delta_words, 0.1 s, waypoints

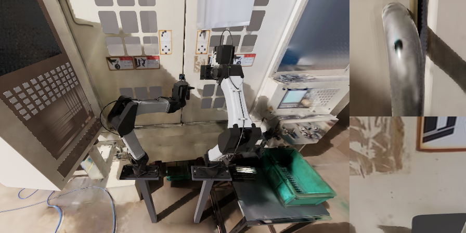R 191 274 717, -2 36 93, 100 1 2, 89. L 41 403 787, 6 9 99, 100 0 -6, 12. Camera 869, 0 62 78, 100 0 0

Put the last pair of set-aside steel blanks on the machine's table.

R away 3 ccw 1 tipright 1 open 1 L right 26 up 1 near 4 cw 6 open 18
